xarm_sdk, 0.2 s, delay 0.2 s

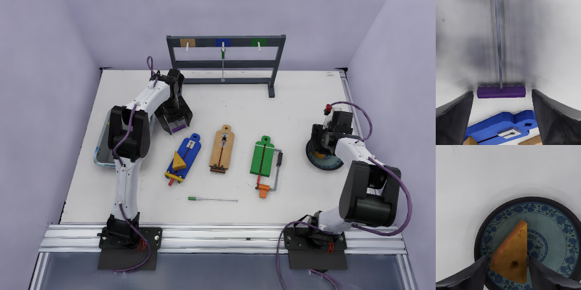R 316 -361 42, 53 -8 -85, -16 -99 0, 53. L 424 176 17, 8 4 -100, 49 -87 0, 73. Camera -148 8 966, 46 1 -89, 0 -100 -1
right.set_servo_cartesian([316.2, -361.2, 41.6, -180.0, -32.2, -9.1])
right.set_gripper_position(523)
left.set_servo_cartesian([424.4, 175.7, 17.1, 179.9, -5.2, 29.6])
left.set_gripper_position(723)

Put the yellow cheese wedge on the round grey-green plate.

right.set_servo_cartesian([300.5, -342.7, 81.6, -180.0, -32.6, -9.2])
right.set_gripper_position(525)
left.set_servo_cartesian([417.9, 180.1, 61.9, 179.9, -5.5, 28.7])
left.set_gripper_position(732)
